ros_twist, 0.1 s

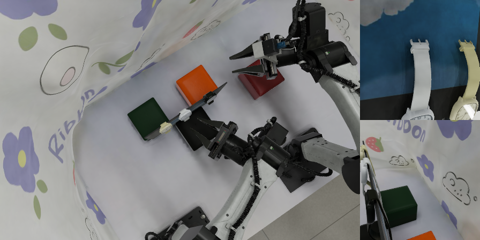R 314 -148 278, 41 89 -21, 91 -40 7, 31. L 243 9 227, 89 37 -27, -40 92 -5, 30. Camera 210 83 977, 9 -6 -99, -56 -83 0

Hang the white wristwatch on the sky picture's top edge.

right_twist: {linear: {x: 0.000, y: 0.000, z: 0.000}, angular: {x: 0.00, y: 0.00, z: 0.00}}
right_gripper: {position: 0.032}
left_twist: {linear: {x: 0.000, y: -0.001, z: -0.008}, angular: {x: 0.01, y: -0.04, z: 0.01}}
left_gripper: {position: 0.031}
